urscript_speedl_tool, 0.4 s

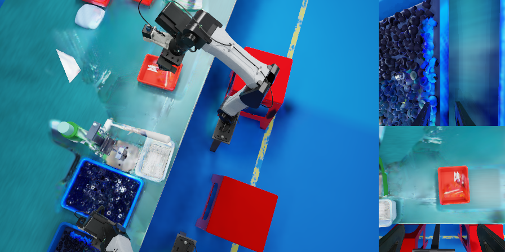R -76 796 460, -43 89 16, 35 0 94, 92. L -345 1082 -160, -52 82 -23, 32 44 84, 32. Camera 1251, 0 97 26, 100 0 0

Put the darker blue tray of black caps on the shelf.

speedl(in_tool([0.000, 0.000, 0.000, 0.00, 0.00, 0.00]), a=5) # right
rq_move(0) # right
speedl(in_tool([-0.001, 0.000, 0.001, 0.00, 0.00, 0.00]), a=5) # left
rq_move(166) # left
